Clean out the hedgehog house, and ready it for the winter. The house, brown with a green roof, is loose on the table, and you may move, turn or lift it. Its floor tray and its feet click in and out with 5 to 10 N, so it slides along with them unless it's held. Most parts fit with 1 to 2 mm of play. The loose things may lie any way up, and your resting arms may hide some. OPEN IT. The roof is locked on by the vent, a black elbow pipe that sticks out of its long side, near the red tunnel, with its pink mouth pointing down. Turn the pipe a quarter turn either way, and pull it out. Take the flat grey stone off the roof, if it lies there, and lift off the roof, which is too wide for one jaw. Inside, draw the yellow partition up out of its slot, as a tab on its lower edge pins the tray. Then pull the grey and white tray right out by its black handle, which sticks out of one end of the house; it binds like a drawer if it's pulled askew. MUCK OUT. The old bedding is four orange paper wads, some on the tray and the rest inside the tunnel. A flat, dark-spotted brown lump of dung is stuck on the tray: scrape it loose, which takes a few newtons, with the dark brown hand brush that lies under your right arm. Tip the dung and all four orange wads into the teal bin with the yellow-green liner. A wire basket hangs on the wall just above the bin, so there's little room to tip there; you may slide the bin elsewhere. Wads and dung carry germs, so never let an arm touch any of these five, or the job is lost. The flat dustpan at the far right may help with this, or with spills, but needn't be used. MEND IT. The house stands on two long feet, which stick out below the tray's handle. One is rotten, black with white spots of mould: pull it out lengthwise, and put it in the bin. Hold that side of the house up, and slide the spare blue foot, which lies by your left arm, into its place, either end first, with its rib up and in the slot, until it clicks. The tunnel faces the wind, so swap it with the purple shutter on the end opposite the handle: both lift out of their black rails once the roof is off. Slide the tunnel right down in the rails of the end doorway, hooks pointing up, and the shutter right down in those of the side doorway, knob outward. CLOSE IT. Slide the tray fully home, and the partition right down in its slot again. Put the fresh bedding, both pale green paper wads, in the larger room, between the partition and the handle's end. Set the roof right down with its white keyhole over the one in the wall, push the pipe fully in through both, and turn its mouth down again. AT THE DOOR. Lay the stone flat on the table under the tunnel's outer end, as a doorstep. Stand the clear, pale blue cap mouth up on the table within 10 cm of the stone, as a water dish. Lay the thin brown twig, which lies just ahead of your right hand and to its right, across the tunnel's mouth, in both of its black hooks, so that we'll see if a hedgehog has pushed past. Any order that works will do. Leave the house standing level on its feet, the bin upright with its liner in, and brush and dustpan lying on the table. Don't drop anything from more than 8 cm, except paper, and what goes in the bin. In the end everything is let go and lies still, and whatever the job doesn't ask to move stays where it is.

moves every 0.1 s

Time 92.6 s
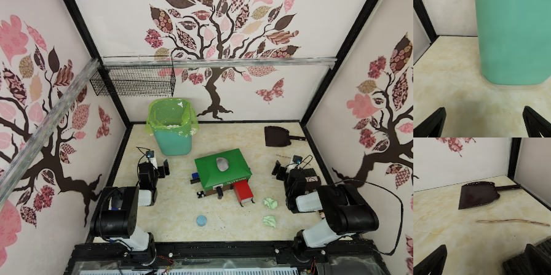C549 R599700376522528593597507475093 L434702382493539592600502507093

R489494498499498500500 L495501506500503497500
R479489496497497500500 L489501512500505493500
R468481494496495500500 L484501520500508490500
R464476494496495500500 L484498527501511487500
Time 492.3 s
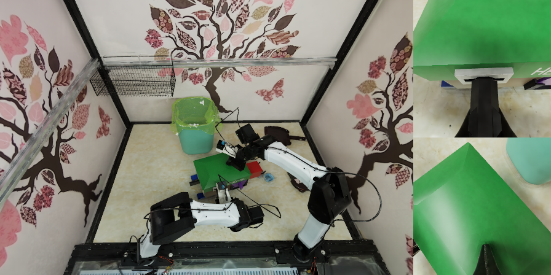C549 R523685366449584518536501593000 L512705334475564573596504528022

R506527491493500494500 L502500501504499493490
R506527491493500494500 L501500500503499495490
R506527492494500494500 L501500500502499497490
R506527492494500494500 L500500500502499498490
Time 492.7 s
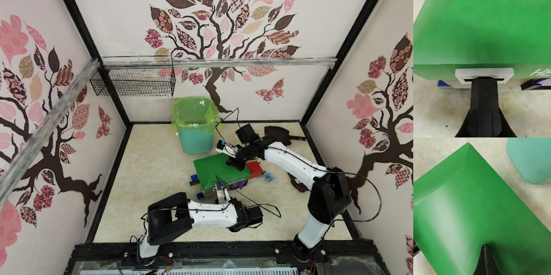C549 R523685366449584518536501593000 L512705334478564574596501528022

R506527492494500494500
R506526492494500494500
R506526492494500494500
R506526491493500494500
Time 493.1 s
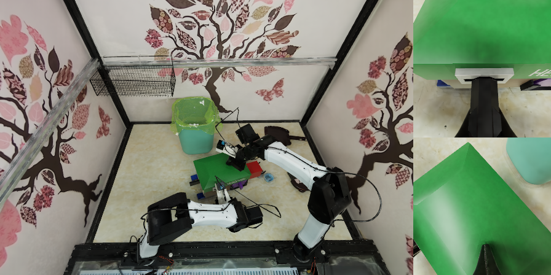C549 R523685366449584518536501593000 L513705334478563574596499529022

R503514494496499497500 L499500500501499500534
R500503497498499499500 L499500500501499500534
R505489501500499500500 L500499501500500501523
R509476505501499501500 L501498501
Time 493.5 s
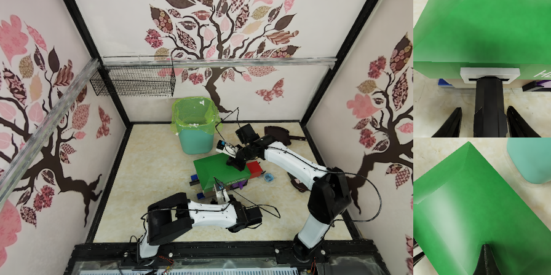C549 R523684366450585518536502593000 L512705334477563574595498531054

R509472506 L502498501
R519478509502499501536 L503498501
R528491506500498499536 L503498501
R538499505498498498525 L503498501
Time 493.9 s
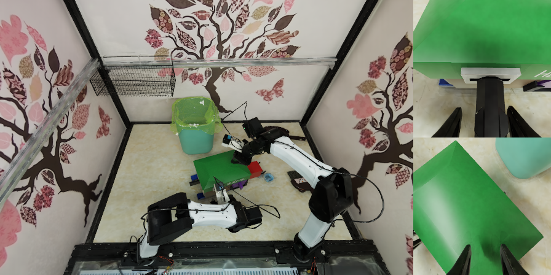C549 R531680370452586520539500592036 L512705334477563574595499530054

R527497502 L503498501
R526497501499497500500 L504495495
R527498501499496500500 L505491490
R533499502499497500500 L505488485
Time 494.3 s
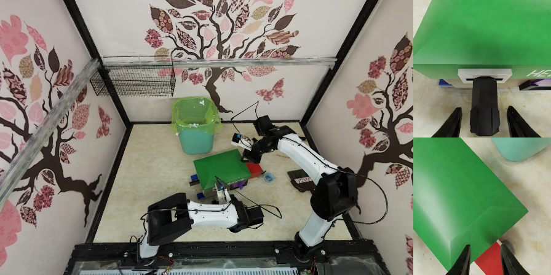C549 R543681372456588519540501591036 L513703333478563574596499529054

R526498501 L503491486
R525499502499497500500 L499488484500502500500
R526501502499496500500 L495485483498504500500
R533502504498497500500 L495478479498507500500
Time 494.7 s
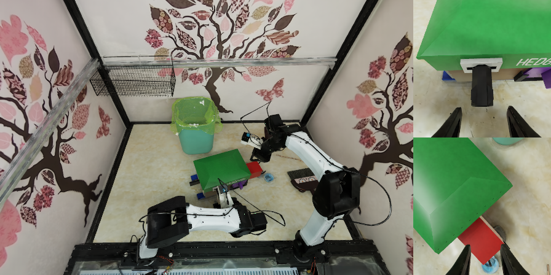C549 R554683374458589518542501591036 L514699329480563575597500526054

R526500504 L495480483498505499500
R525499505500497500500 L489486486496508501500
R525498506500496500500 L484493489495510503500
R531500508500496500500 L482495489493514503500
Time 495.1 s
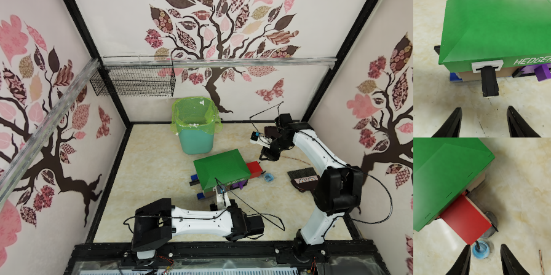C549 R565684377461591517543502590036 L511693326485564576598501518054

R525499507 L491496490494512500500
R525501505499497500500 L491496492493513499500
R526500505499497500500 L489498494493514499500
R532501507499497499500 L482498494492516499500
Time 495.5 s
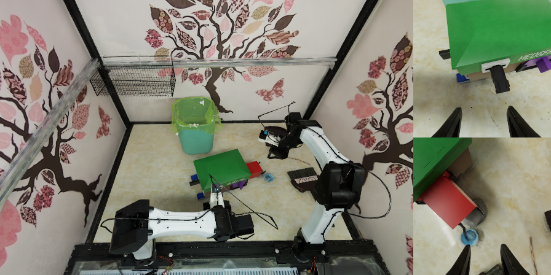C549 R576686380463592516544502590036 L505690324494567574600503505054

R526501505 L489497495493513498500
R526502504499497499500 L486496498493512498500
R529503504499497499500 L482497500492513499500
R535504506498498498500 L473497501491515499500
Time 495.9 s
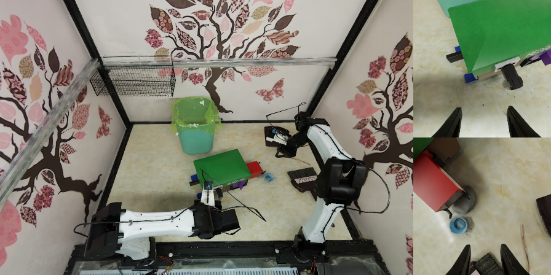C549 R587688382465592516545502589036 L497687324502571571600504494054

R529503503 L481496500493513498500
R529504502498498498500 L487497498493514498500
R530504502498497498500 L488500497493515499500
R536504505498498497500 L482500498493515499500
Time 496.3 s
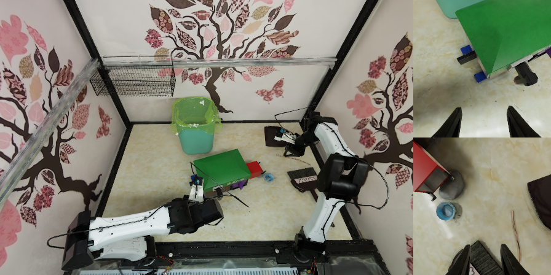C549 R598690385467593515546502589036 L489684325509574567599503484054

R529504503498498498500 L489498497494513498500
R529504501497499497500 L497499496495512498500
R530503502497498497500 L501504496495510499500
R536504505498498497500 L499504496495509499500
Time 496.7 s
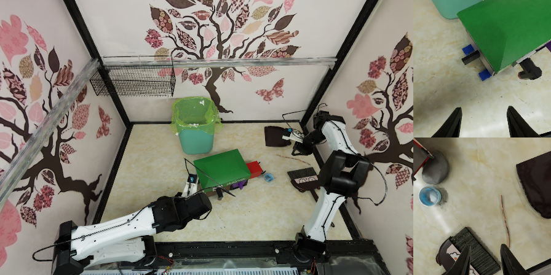C549 R609692387471594515548501588036 L484682325514576563597503475054

R528504502498499498500 L500503497496507498500
R530505499497499498500 L504503497497506497500
R530505499497499498500 L507505497498504497500
R534505504498499498500 L507505497498503497500
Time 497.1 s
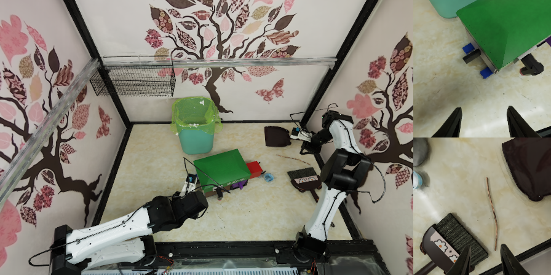C549 R621693390474595516549499587036 L483682325515577562596504472054

R527505500497499498500 L507504498498502496500
R523508497497499499500 L507503498498502496500
R517508496497499499500 L507502499499501496500
R516508498497498499500 L507500500500501496500
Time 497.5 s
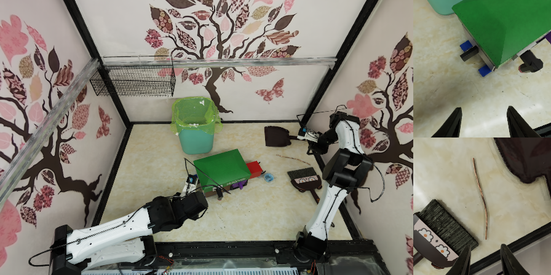C549 R630696391477596515551498586036 L484683324517578560595502470054

R514508499 L505499501500500496500
R513507498498499499500 L503499501
R509506496 L502499501
R505505497
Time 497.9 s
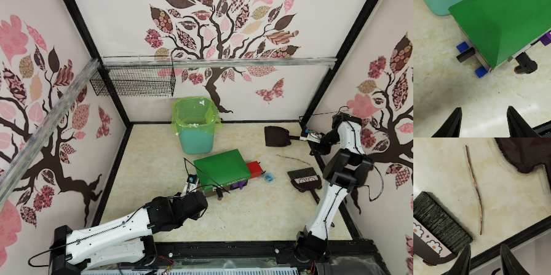C549 R635698391479597515551498586036 L485683324520578560595499470054

R502507499
R501509500
R502509500
R502510499
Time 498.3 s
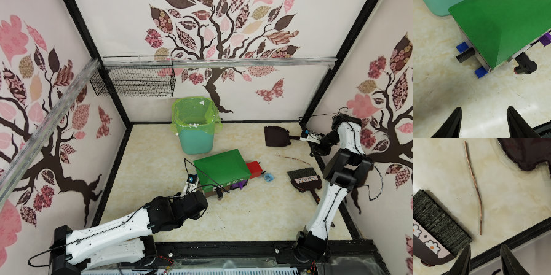C549 R636700391479597514551499586036 L485683324520577560595499470054

R501509499
R500508498
R498508497
R497508496
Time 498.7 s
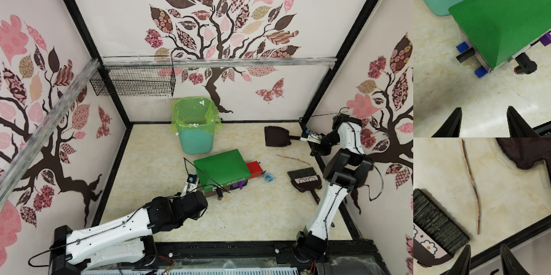C549 R636700392479597515551498586036 L485683324520577560595499470054

R497507496
R497507496497499501500
R497505497
R498504497
